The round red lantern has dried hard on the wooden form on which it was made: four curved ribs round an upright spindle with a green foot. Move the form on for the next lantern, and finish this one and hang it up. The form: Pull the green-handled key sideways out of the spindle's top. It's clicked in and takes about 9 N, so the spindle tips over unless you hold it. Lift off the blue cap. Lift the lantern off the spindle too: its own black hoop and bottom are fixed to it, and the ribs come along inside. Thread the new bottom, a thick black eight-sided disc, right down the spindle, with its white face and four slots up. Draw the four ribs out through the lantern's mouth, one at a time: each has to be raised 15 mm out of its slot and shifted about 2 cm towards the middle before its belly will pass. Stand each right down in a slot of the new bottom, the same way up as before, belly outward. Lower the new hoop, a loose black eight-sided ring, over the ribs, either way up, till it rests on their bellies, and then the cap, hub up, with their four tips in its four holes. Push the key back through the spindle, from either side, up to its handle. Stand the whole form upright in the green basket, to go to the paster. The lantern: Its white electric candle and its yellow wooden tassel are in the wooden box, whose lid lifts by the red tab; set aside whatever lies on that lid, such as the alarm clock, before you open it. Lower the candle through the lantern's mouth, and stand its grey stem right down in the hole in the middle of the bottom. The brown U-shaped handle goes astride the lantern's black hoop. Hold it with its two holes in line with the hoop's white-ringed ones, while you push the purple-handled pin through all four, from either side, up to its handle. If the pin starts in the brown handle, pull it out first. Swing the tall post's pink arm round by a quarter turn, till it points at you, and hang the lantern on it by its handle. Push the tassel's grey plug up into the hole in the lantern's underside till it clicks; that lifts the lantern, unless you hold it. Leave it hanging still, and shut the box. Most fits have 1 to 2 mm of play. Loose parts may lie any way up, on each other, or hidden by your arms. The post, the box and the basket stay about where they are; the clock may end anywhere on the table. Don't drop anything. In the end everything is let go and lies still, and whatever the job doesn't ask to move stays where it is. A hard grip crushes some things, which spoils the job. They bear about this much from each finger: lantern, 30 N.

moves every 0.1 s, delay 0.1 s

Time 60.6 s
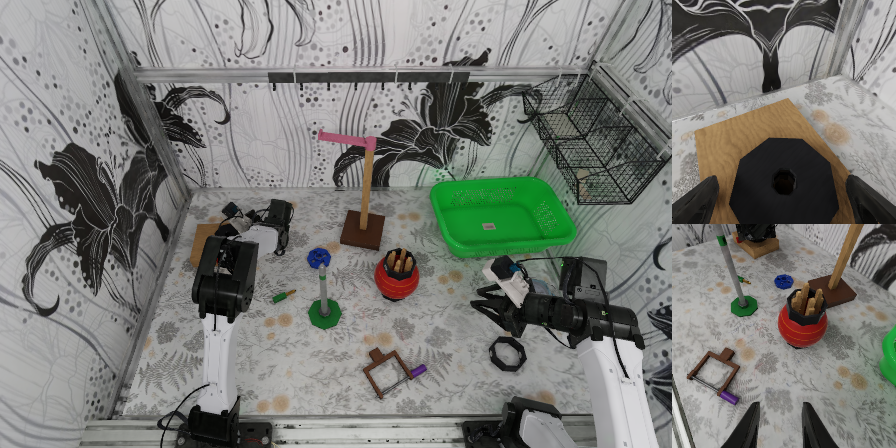C551 R572672343435557550561501579032 L423711415417538540543499590090

L498518503497503498500
L498519503497503498500
L500517502497504497500
L501515501498504497500
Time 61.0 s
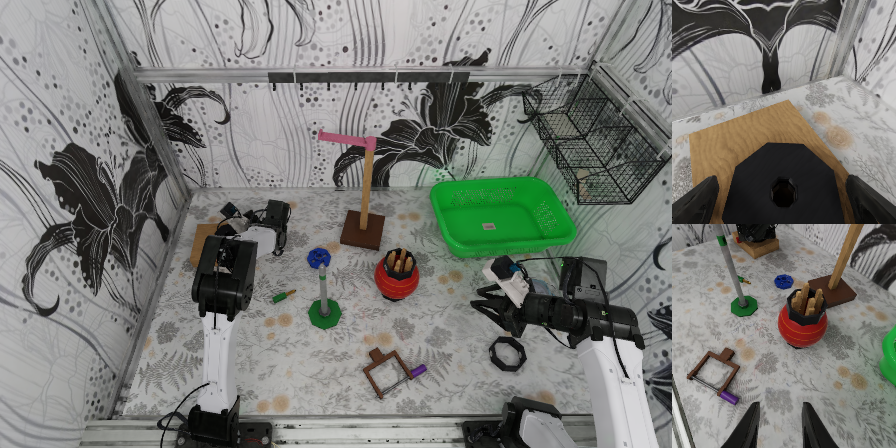C551 R572672343435557550561501579032 L421713416416538540543499590090

L503513501498504497500
L504511501498503497500
L504510501498503497500
L503510501498503497500
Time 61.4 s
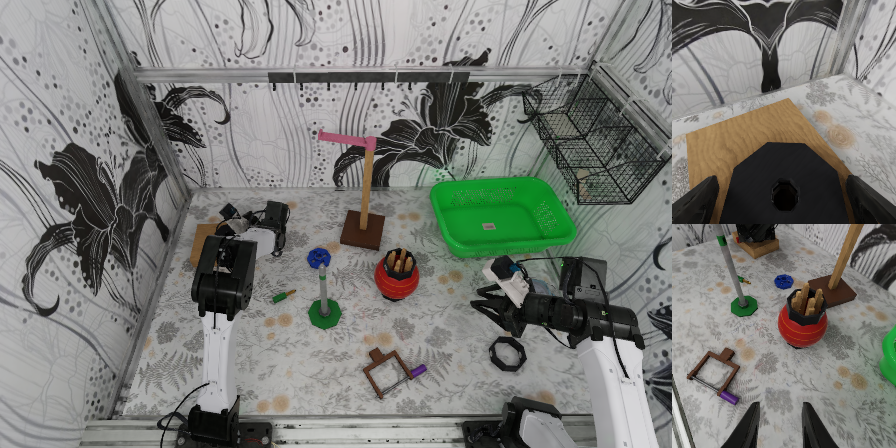C551 R572672343435557550561501579032 L421714416417539540543499590090

L503509501498503498500
L502508500498502499500
L501505500
L500503500
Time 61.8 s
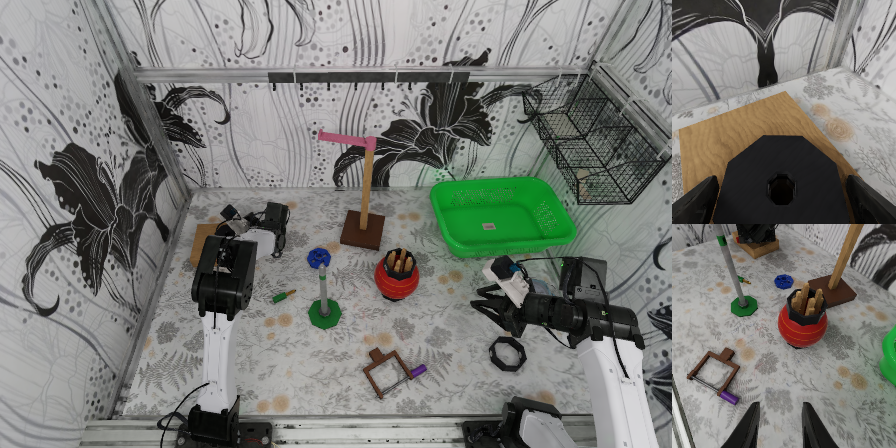C551 R572672343435557550561501579032 L422716417419541541545500589090

hold
hold
hold
L500500499500500500492
L500500499500500500492
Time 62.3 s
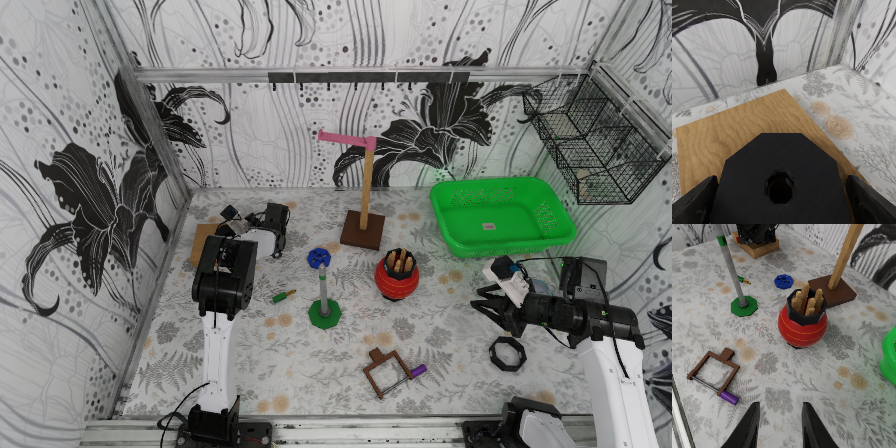C551 R572672343435557550561501579032 L422716417419541542546500589087

L500499499500500500484
L500499500500500500484
L500498500500500500484
L500498500500500500484
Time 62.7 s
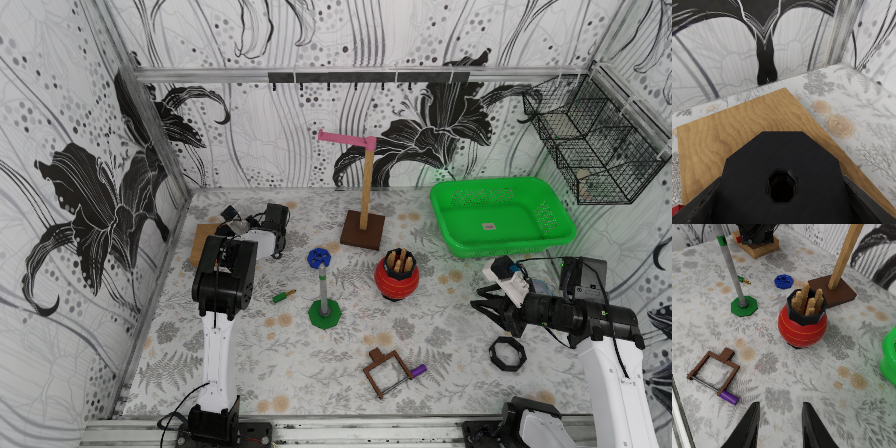C551 R572672343435557550561501579032 L422717416419541541546500589076

L500498500500500500492
L500498500500500500492
L500490496498499499492
L500482492496499497490
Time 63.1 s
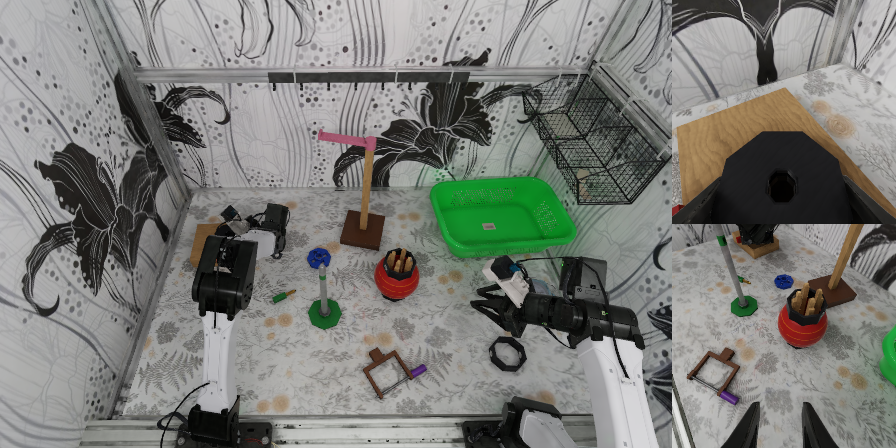C551 R572672343435557550561501579032 L422717416419541541546500589076

L503472479495497490490
L506464466494496482490
L508460458495494477490
L509459456497492474490
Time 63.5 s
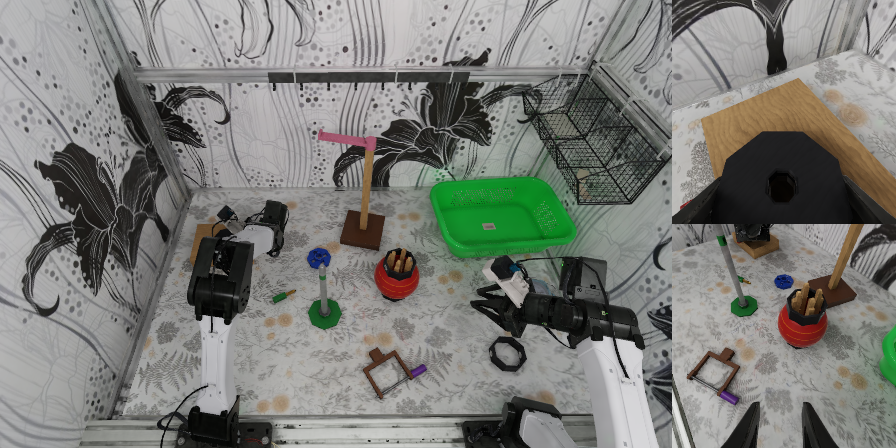C551 R572672343435557550561501579032 L423714410423552536544504590076

L506469467499493480490
L507475466498493480490
L508477463497493478490
L508478471498495482490
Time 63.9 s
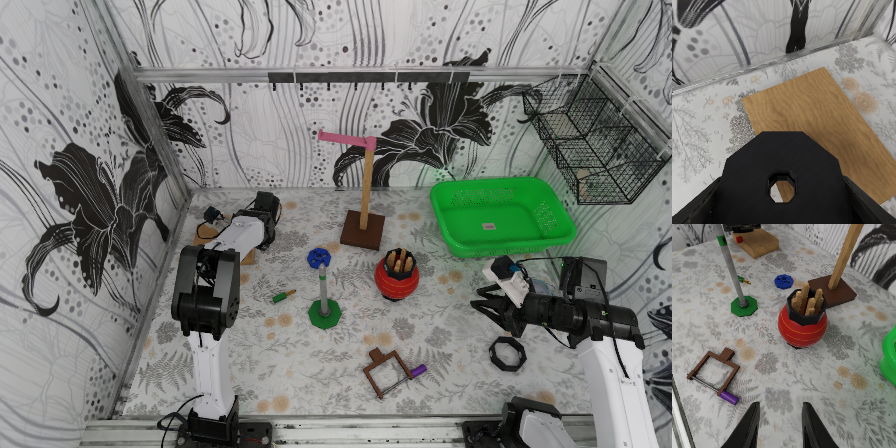C551 R572672343435557550561501579032 L425707400433568529539499592076

L508473467499494481490
L509472463499494479490
L511474457498493475490
L511476453497493473490
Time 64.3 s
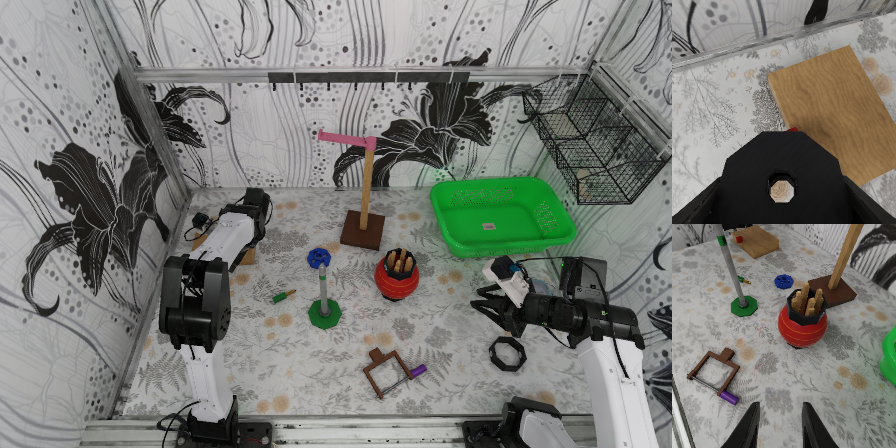C551 R572672343435557550561501579032 L427702391446581524534495594076

L512484450495493472490
L514492449494494472490
L516499449493494472490
L517500451494494471490
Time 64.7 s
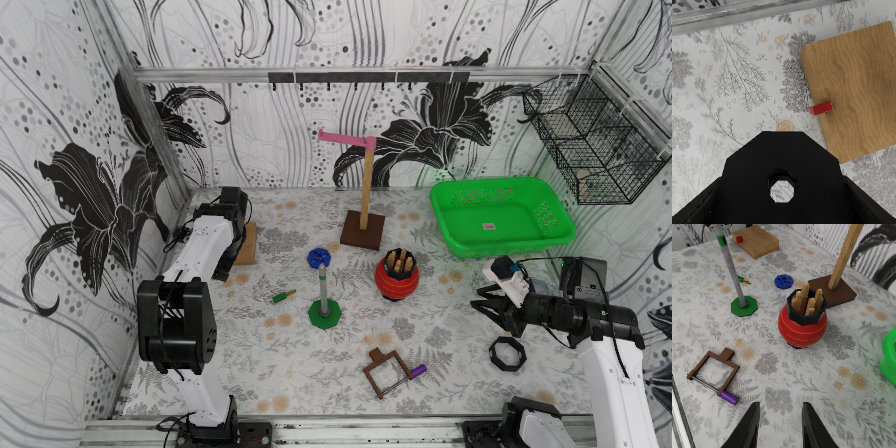C551 R572672343435557550561501579032 L428698378467593517525491596076

L517503452495494471490
L517506453496494472490
L517510454496495473490
L517511456496496473490
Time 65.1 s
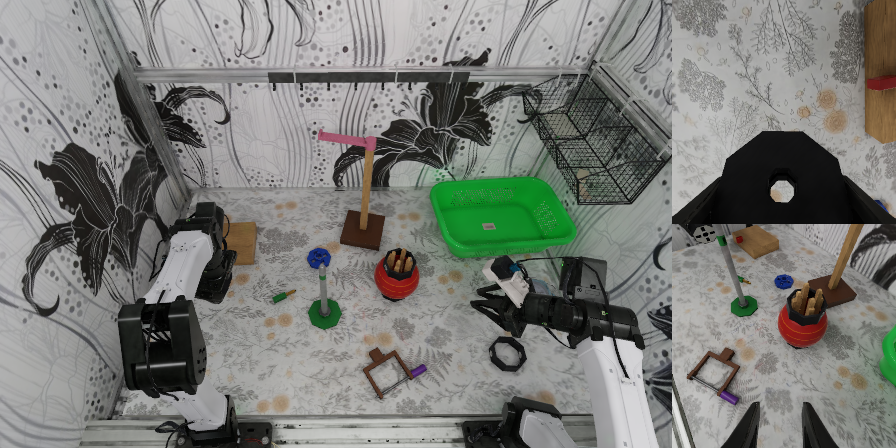C551 R572672343435557550561501579032 L430701363492599509514492599076

L515506470498498480490
L515506470498498480490
L515507468498498479490
L513505472499499482490
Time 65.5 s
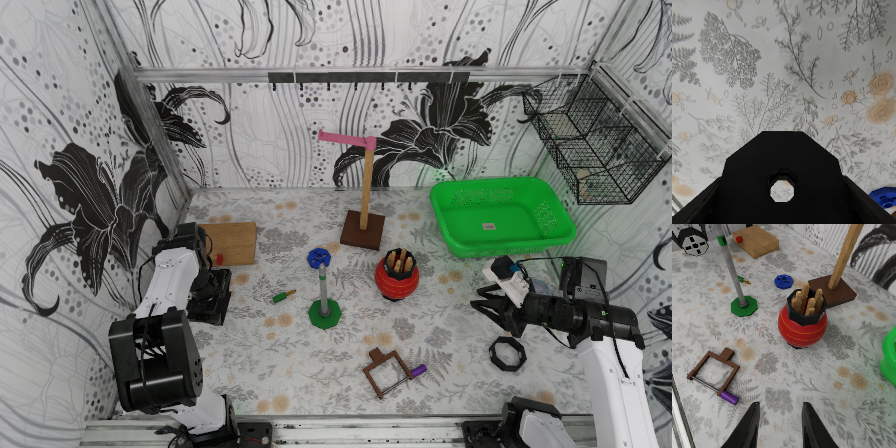C551 R572672343435557550561501579032 L432707351515599504507495600076

L511507471499498481490
L513507472500498481490
L513506474500498483490
L510508481500498487490
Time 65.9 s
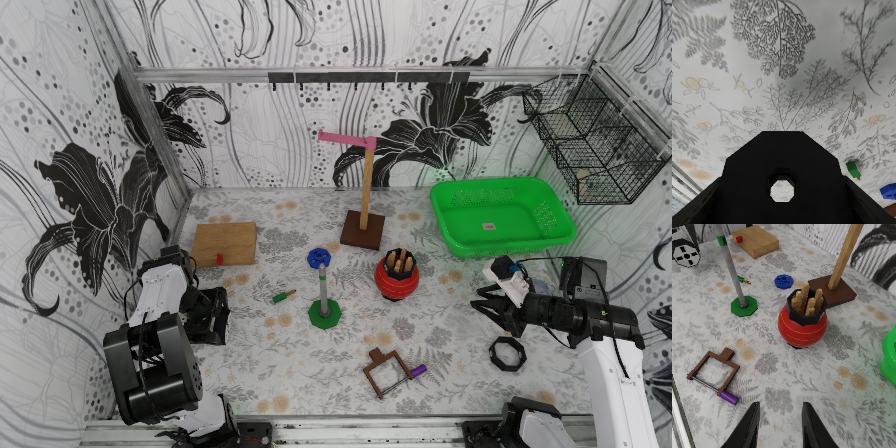C551 R572672343435557550561501579032 L433712342528596501502499600076

L510508489502500490490
L509510491502500491490
L507509493502499492490
L506504497502499494490
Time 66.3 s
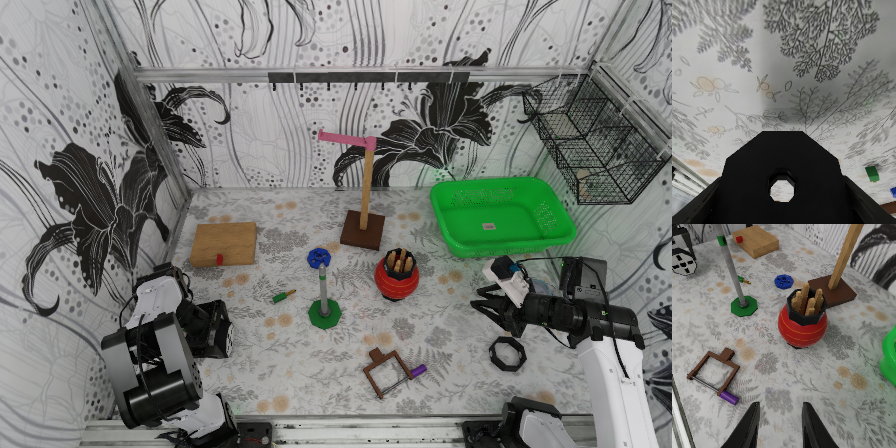C551 R572672343435557550561501579032 L434716338536593500500499600076

L506504499501500495490
L506505499500500496490
L506506497499499496490
L506506496499499496490
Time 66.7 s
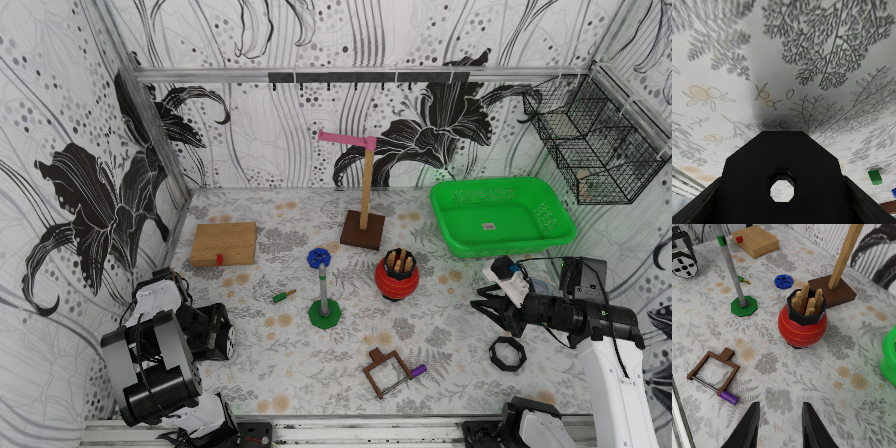C551 R572672343435557550561501579032 L434719337538592501500498600076

L506506497499499496490
L506505498499499496490
L506502498499499497490
L506501498500499497490
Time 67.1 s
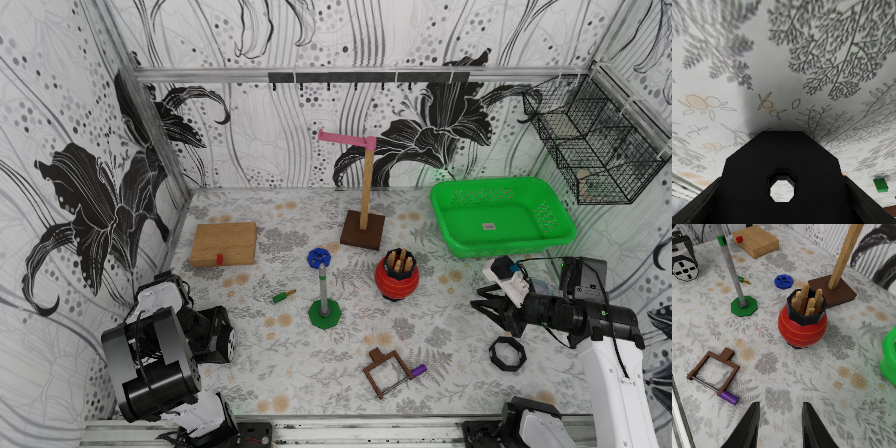C551 R572672343435557550561501579032 L434721337539592501500499600076

L506501498499499497490
L506501498499499497490
L506501498499499497490
L506501498500499497490
L505501498500499497490
L505500498
L504500498
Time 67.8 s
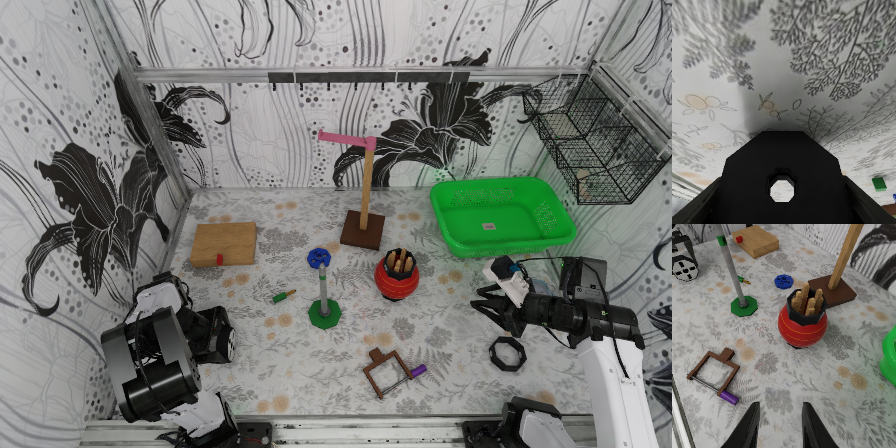C551 R572672343435557550561501579032 L434721337540592501499499600076

L504501498
L505501498
L504500498
L504501498
L505501498
L505500498
L504500498
L501501498
L499501498
L499501498499500498516
L500500498499500498516
L501500498499501499512
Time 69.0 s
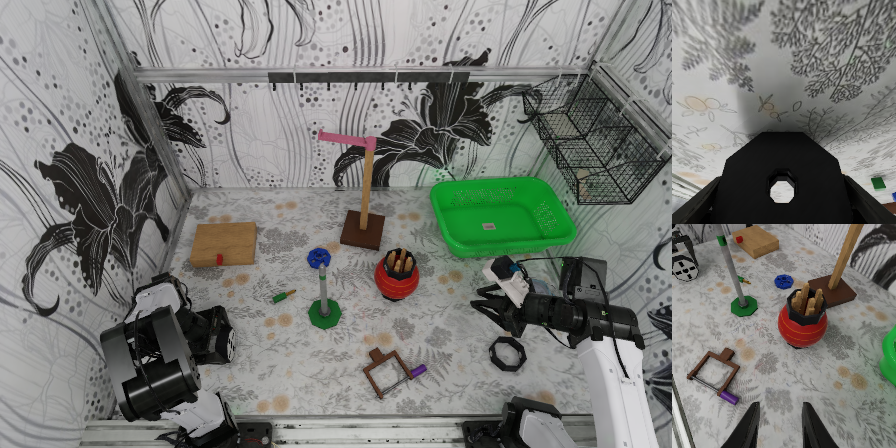C551 R572672343435557550561501579032 L434722337540591502499499600085

L501498498
L501497498
L501497498
L500487495498500499500
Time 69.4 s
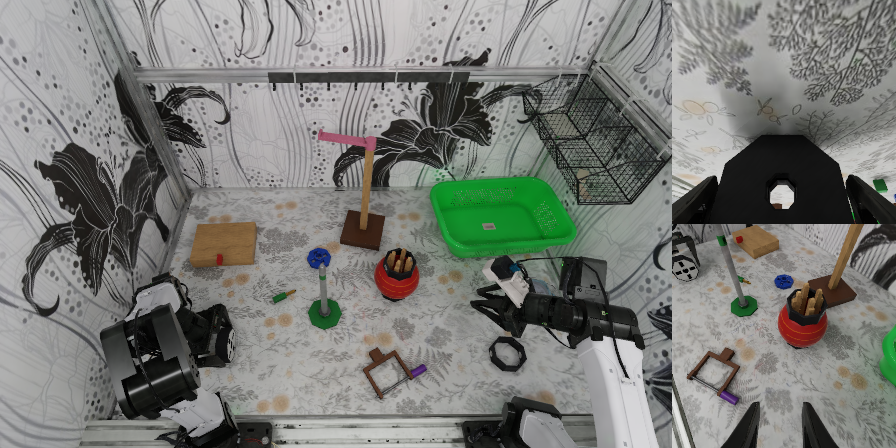C551 R572672343435557550561501579032 L434722337541591501500499600091

L500476492497500498500
L496461494498502499500
L492449498501503500500
L494454498503511503500
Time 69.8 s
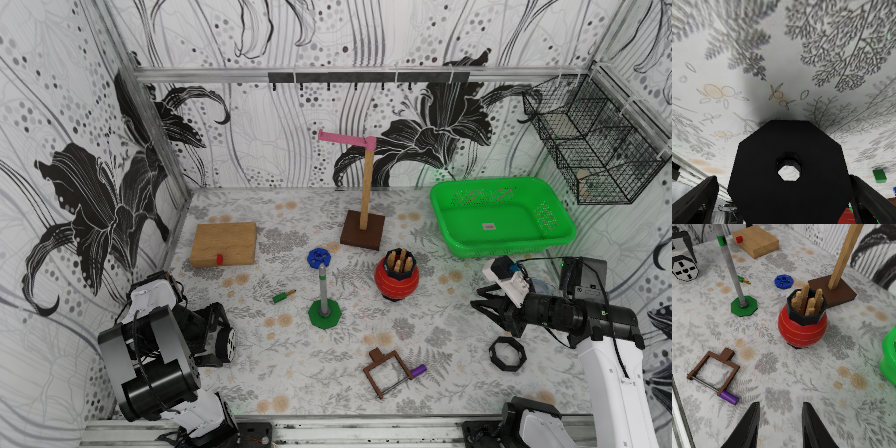C551 R572672343435557550561501579032 L433716336542591500500500600091

L498466495504518504500
L502480491504525505500
L502487492505527506500
L501489495507529507500
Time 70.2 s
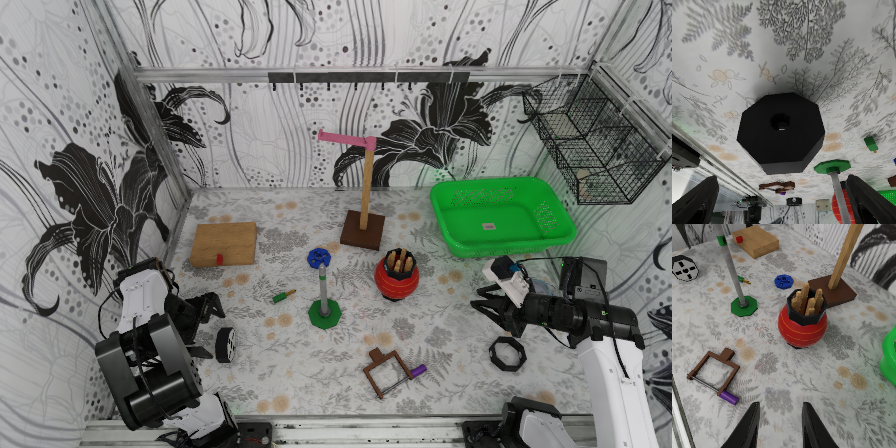C551 R572672343435557550561501579032 L432707336541591499514495599091

L499489497508530508500
L498490498508530508500
L498490498508529508500
L498490498508529508500
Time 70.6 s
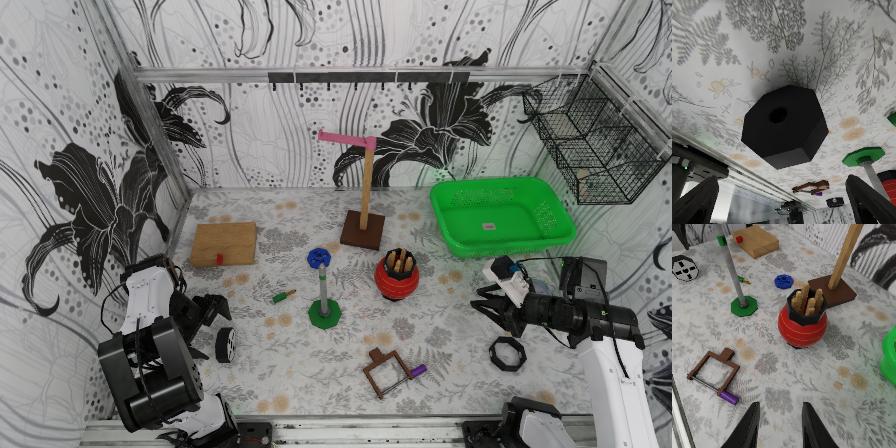C551 R572672343435557550561501579032 L433706335536593494541490591091

L497489499508529508500
L497489500508529507500
L497489500508529507500
L497489500507529507500
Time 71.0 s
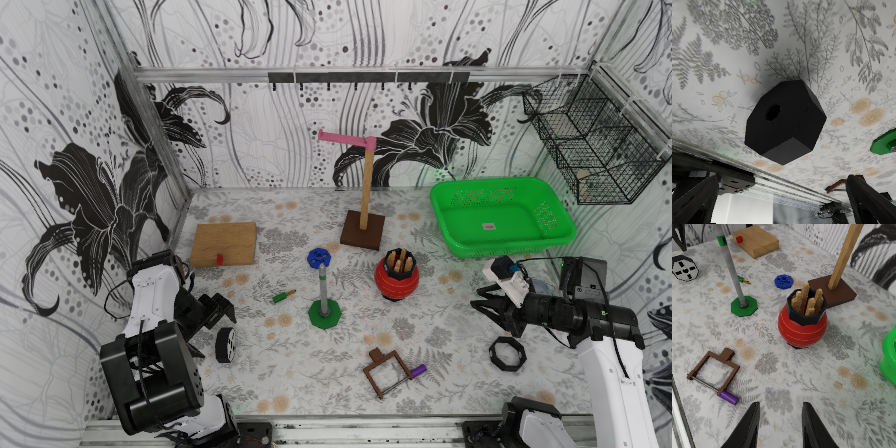C551 R572672343435557550561501579032 L434705335530595491564486575091

L497489500507529507500
L497489501507529507500
L497490501507529507500
L497490501507529507500
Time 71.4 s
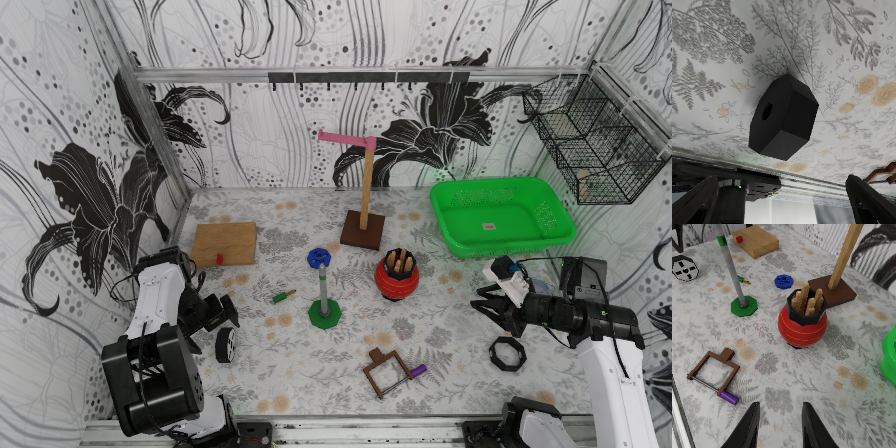C551 R572672343435557550561501579032 L435705334524596488585485551091

L496490502507529507500
L496490502507529507500
L496491503507529506500
L496491503506530506500
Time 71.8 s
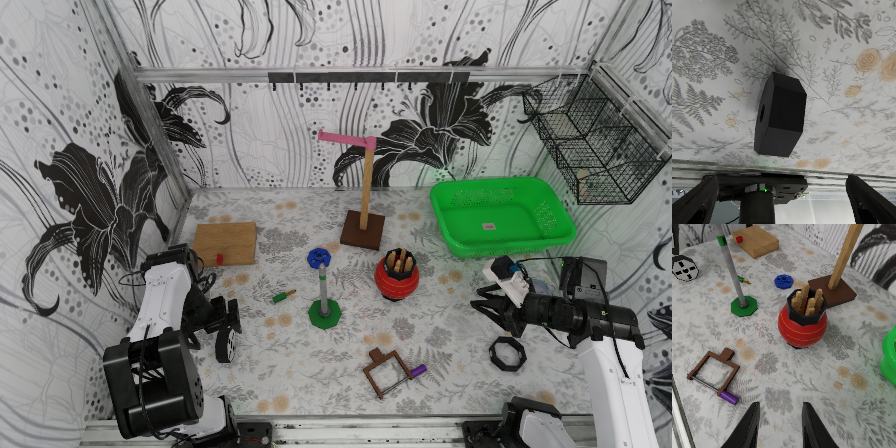C551 R572672343435557550561501579032 L435704334518597487595486529091

L496492504506530506500
L496492504506530507500
L496493505506529507500
L496494505507529506500
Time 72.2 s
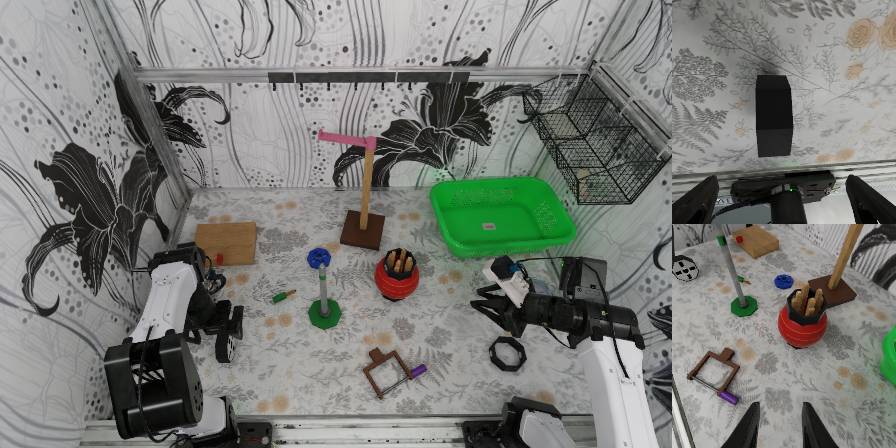C551 R572672343435557550561501579032 L435704334512598485599488501091

L496495505506529506500
L497496506506529506500
L497498506506530506500
L497500506506530506500
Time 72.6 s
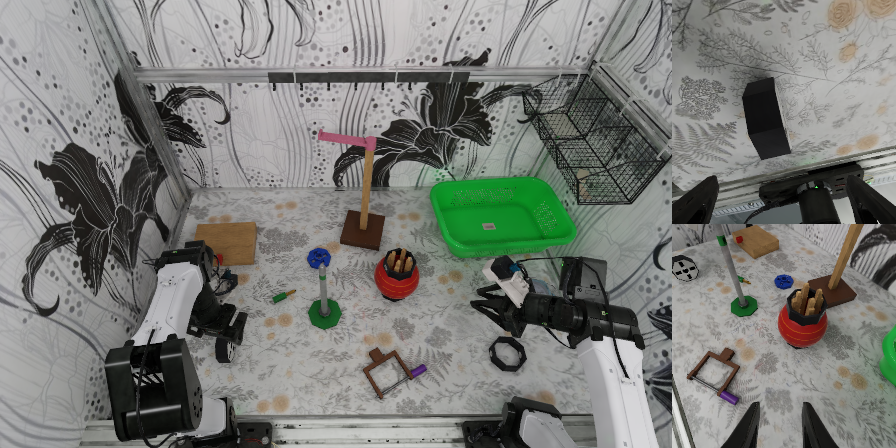C551 R572672343435557550561501579032 L435704334505599486596491474091

L497501505505529506500
L497501505505529506500
L497501506505529506500
L497502506505529506500
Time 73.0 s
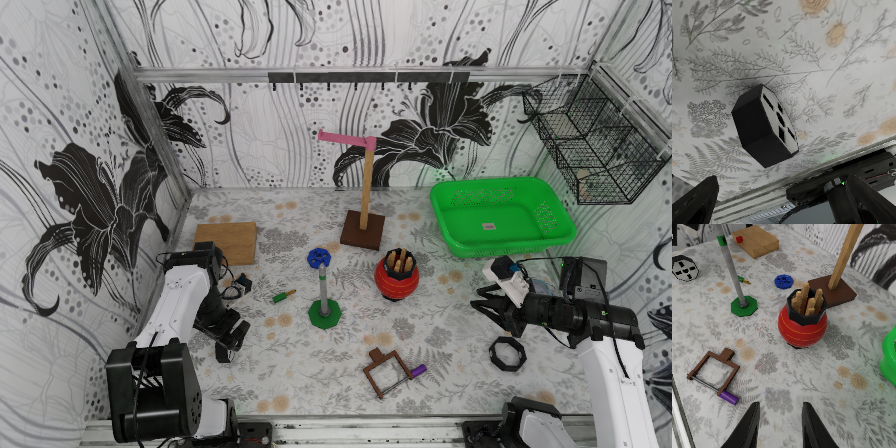C551 R572672343435557550561501579032 L436705334499599487585494448091

L497502507505529506500
L498502507504530506500
L498501507504530506500
L498501508504529506500
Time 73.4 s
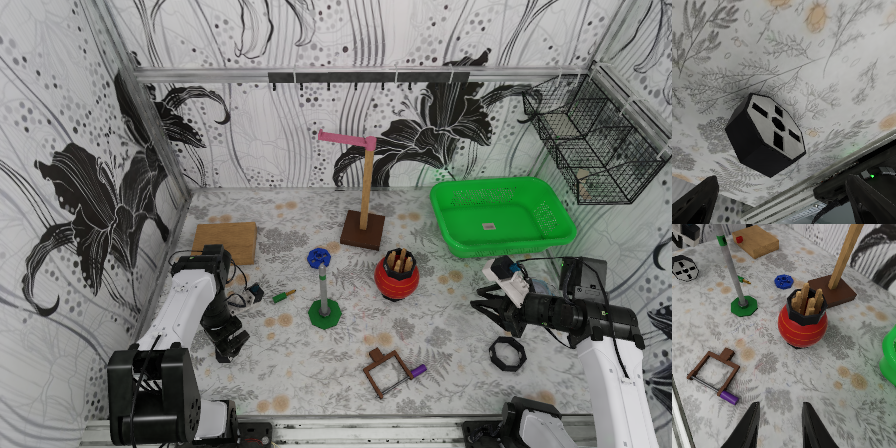C551 R572672343435557550561501579032 L436707334493599489567496426091

L498501508503529506500
L498501508503529506500
L498501508503529506500
L498501507502529506500
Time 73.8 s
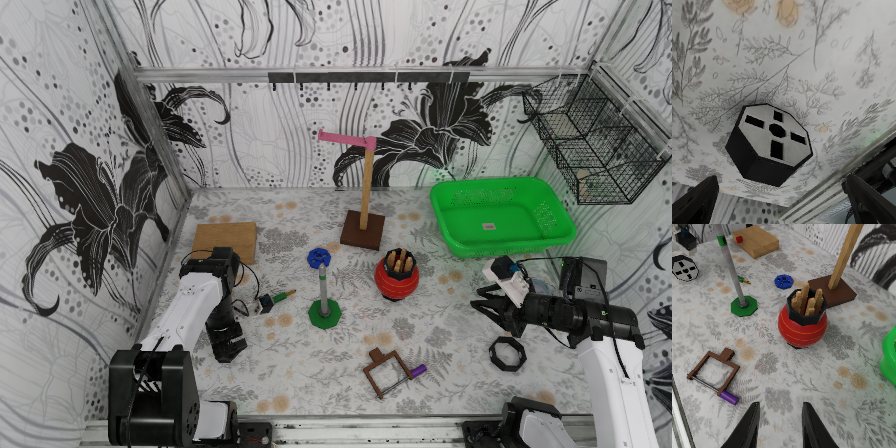C551 R572672343435557550561501579032 L436709335487599491544498410091

L498500508503529507500
L499500508502528507500
L499501507502527506500
L499500507502522505500
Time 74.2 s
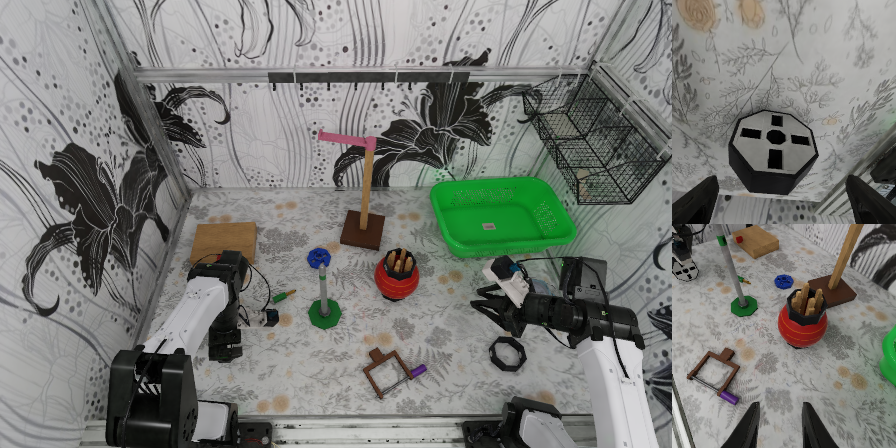C551 R572672343435557550561501579032 L437710335480598494515497401091

L499499506503517504500
L499497506503511503500
L499496506504506503500
L499496505504503502500
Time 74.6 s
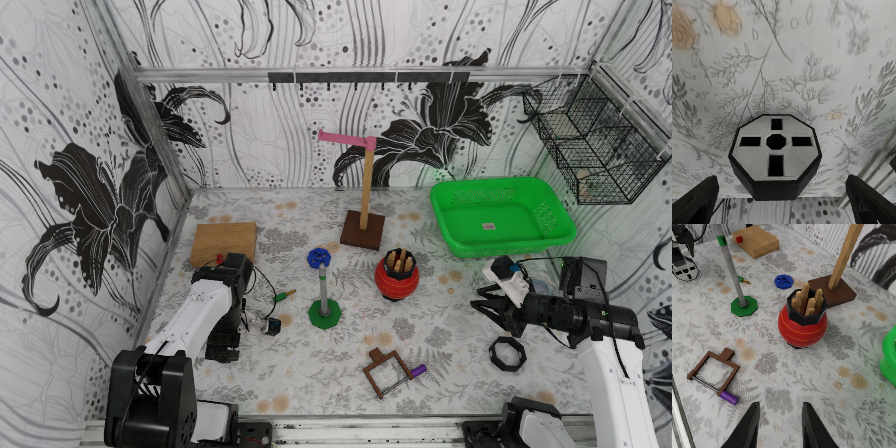C551 R572672343435557550561501579032 L437711335478597496502496400091

L499496505504502502500
L499496504503502502500
L499497503503501502500
L499498502
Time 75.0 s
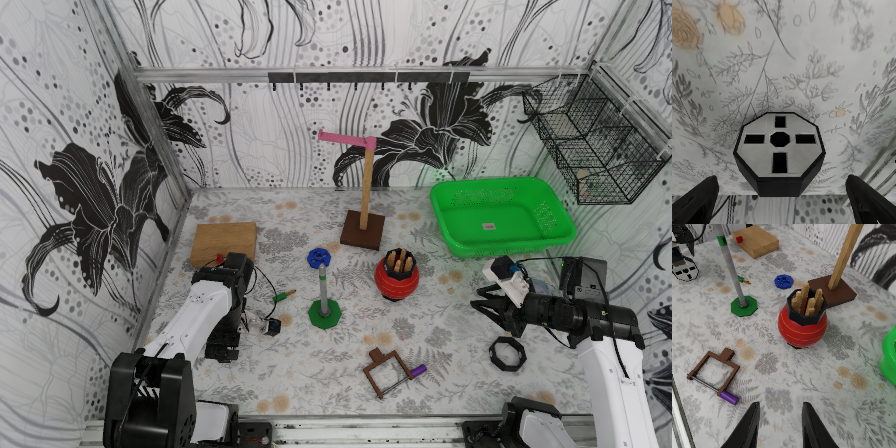C551 R572672343435557550561501579032 L437711336477597498501499400091

L500499502
hold
hold
hold
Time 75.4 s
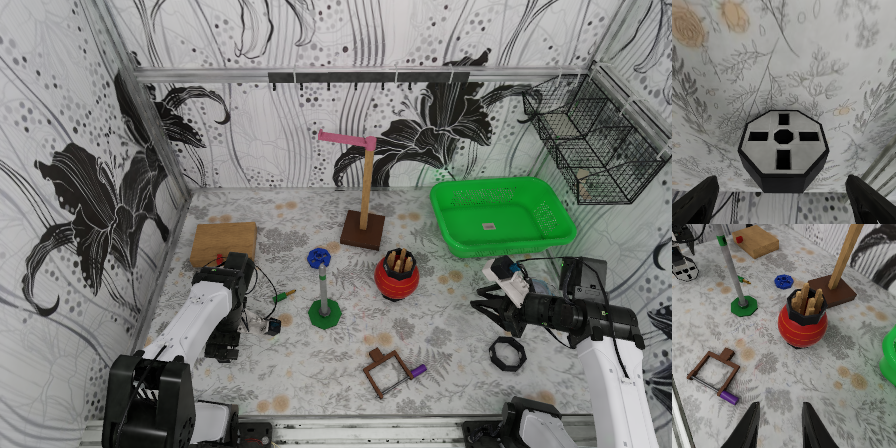C551 R572672343435557550561501579032 L437710337476597500500500400091

hold
L497508502
L495515504501499499500
L493521503
L493521503
L495518504
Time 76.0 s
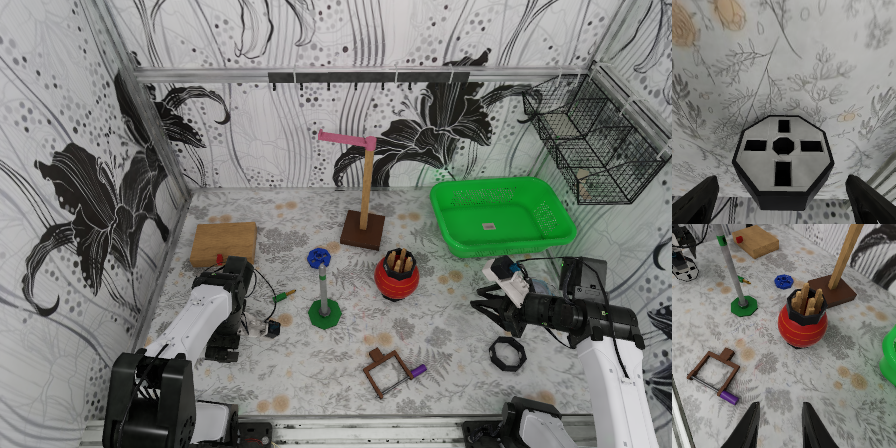C551 R572672343435557550561501579032 L435715336476597500501500400091

L496515505
L498510504
L498509502
L498509501
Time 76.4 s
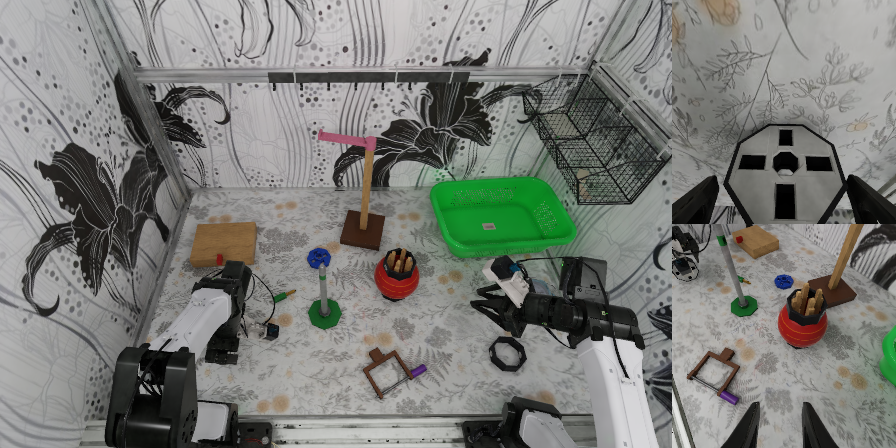C551 R572672343435557550561501579032 L435718337476597502501502400091

L497511499498500500500
L496512498
L496511498
L497507499
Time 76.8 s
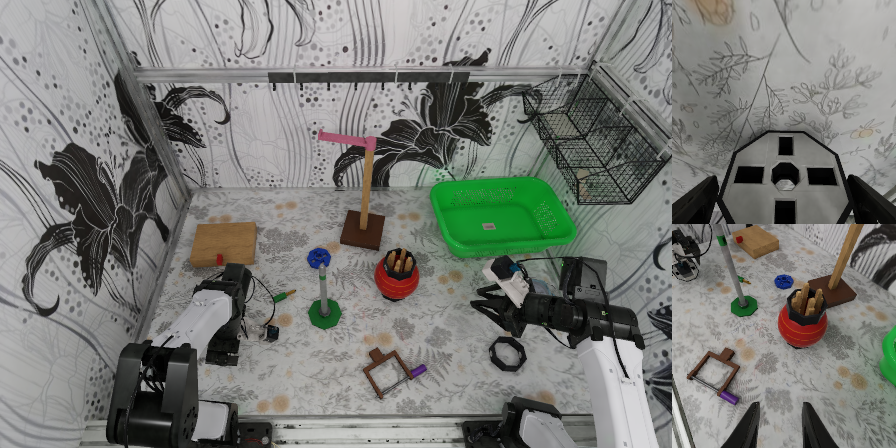C551 R572672343435557550561501579032 L434721337476597501501501400091

L498504500
L498503500
L498503499
L498503499
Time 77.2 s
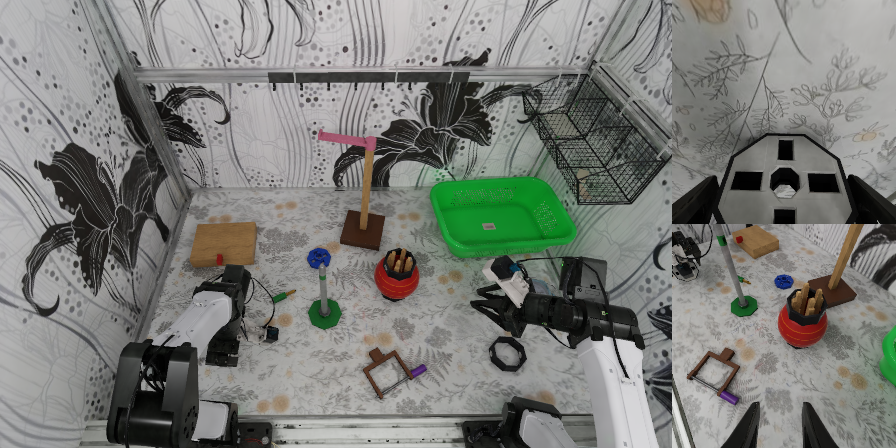C551 R572672343435557550561501579032 L434721337476597501501501400091

L499502499
L499501499
hold
hold
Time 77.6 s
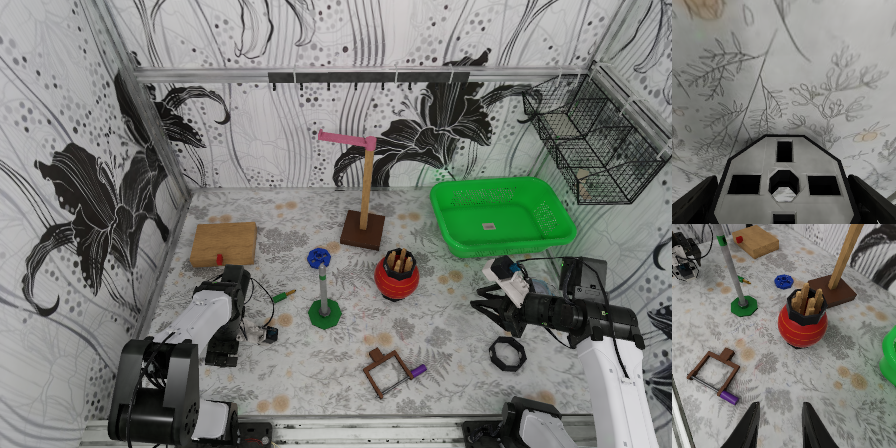C551 R572672343435557550561501579032 L433722337476597500501500400091

hold
hold
L500500499499500500492
L501500500499500500492
L501500500499500500484
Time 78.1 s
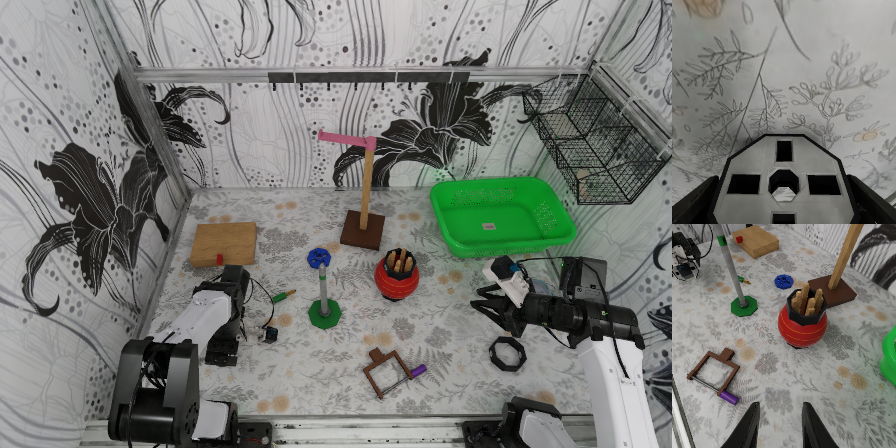C551 R572672343435557550561501579032 L433722337476597500500500400086

L500500500500500500484
L500499500500500500484
L501499500500500500484
L501499500500500500492
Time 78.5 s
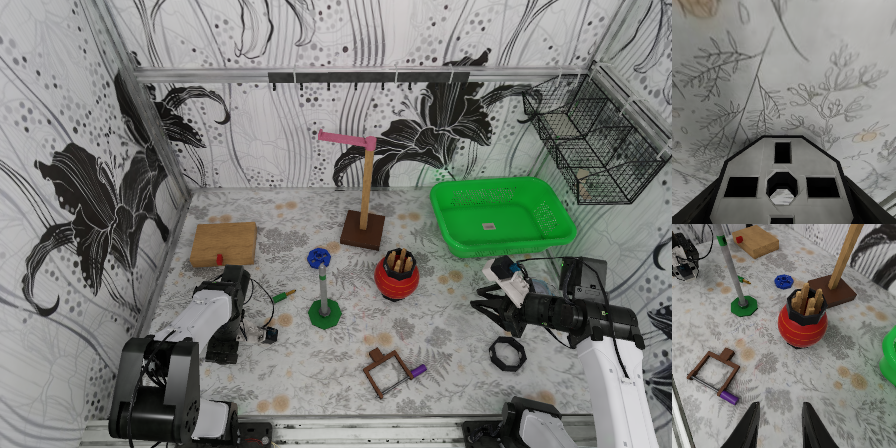C551 R572672343435557550561501579032 L433722336476597499500499400076

L500499500500500500492
R496502511501500499492 L502488497499500499492
R492504522502499498492 L503477494498499498490
R486509531501497497494 L511467503500498493490
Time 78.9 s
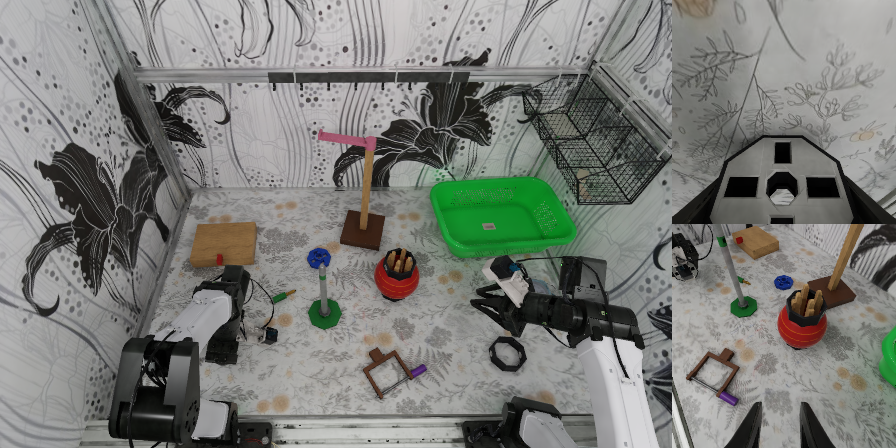C551 R571671343434556550560500580027 L433722336476597498501498400076

R484515538500497497500 L518461513504497489490
R485517538499497497500 L521465517505496486490
R485516538500498497500 L524467517506496484490
R484515538500497496500 L526468517506496483490
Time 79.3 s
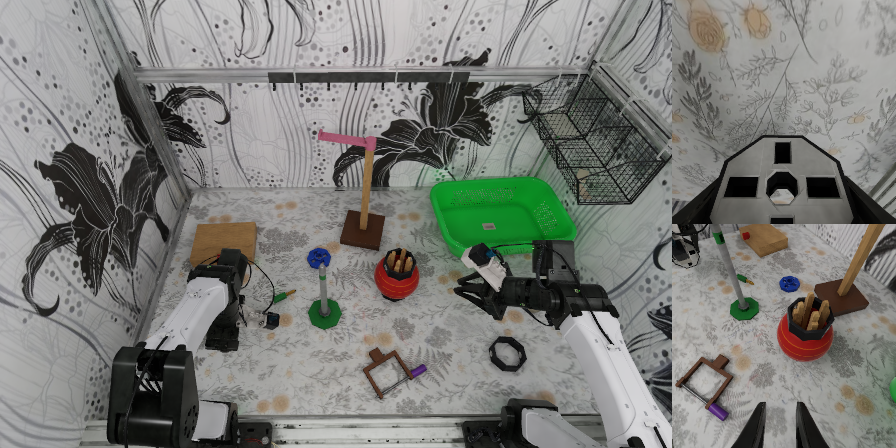C551 R565677353431559543554502584024 L437711341483599501502502400076

R482510538502496496500 L528466519507495482490
R483508540503496496500 L529463520507495481490
R483506541504496496500 L530463519506496480490
R483505540504496496500 L530463518506496480490
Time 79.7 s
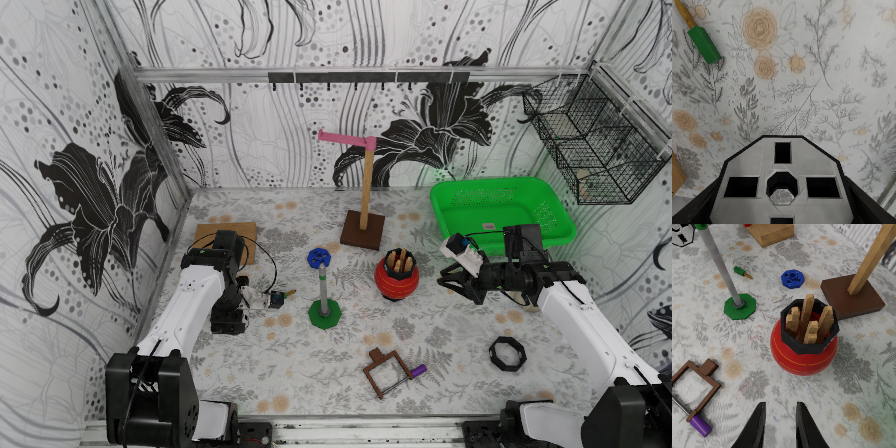C551 R558683363431563535548504588024 L445699348500599510506510401076

R488502530504498497500 L523475511503497485490
R491501523504499498500 L523474509503497485490
R493500519503499498500 L524470510503498484490
R491501520502498498500 L527461514506498481490
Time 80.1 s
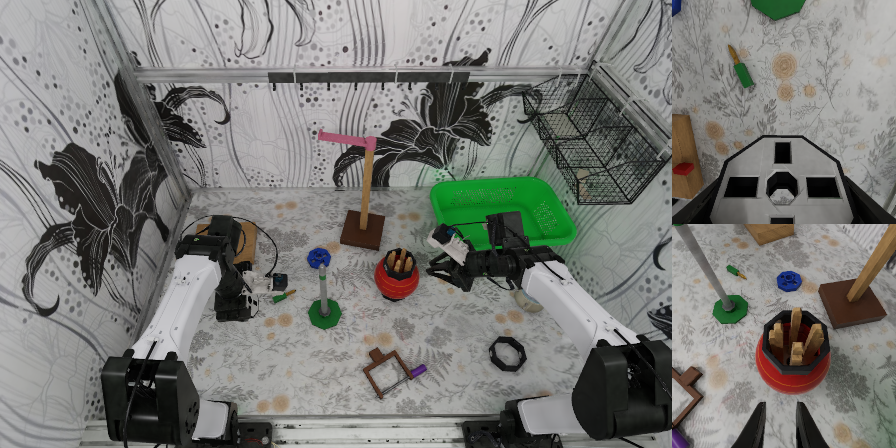C551 R555685370431564533545503589024 L450691351512598513509512401076

R493501517 L522468513505498484490
R496500511 L523468510505498484490
R498498507503500498500 L524466508504499483490
R498497506503500498500 L527458511506499481490
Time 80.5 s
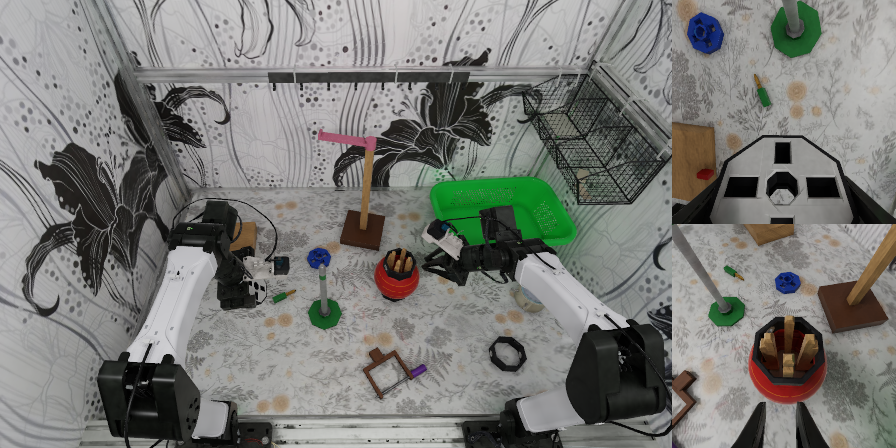C551 R554686373430564532544503590024 L455682354522596518512516402076

R498498506503500499500 L522466509505500484490
R499497506 L523466507505500483490
R499498505 L524465506504501482490
R500499504 L528457508505501480490
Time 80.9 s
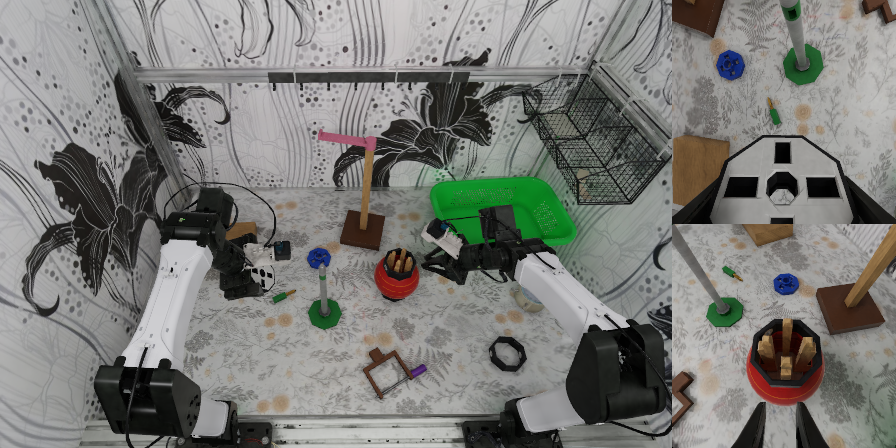C551 R553686374431564533544502590024 L460672356534592522514519403076

R500501502 L533453510507502477490
L536455509506503474490
L532464507504504477490
L535468509503505475490
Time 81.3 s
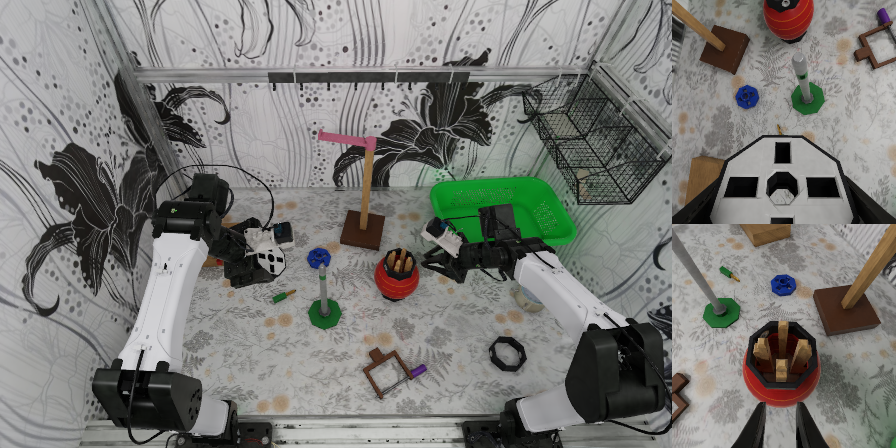C551 R553686375431564534544500590024 L467661358549583527516521404076

L539470511504506473490
L542473512504507470490
L543475515504508468490
L543484513502510468490
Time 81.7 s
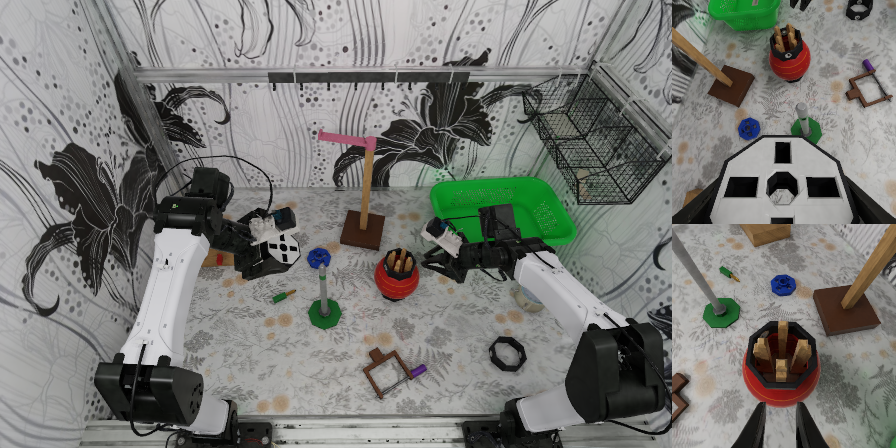C551 R553686375431564534544500590024 L475656361565571526518518403076

L542489513500511468490
L540492509499512468490
L537491505499513469490
L533493500499514470490
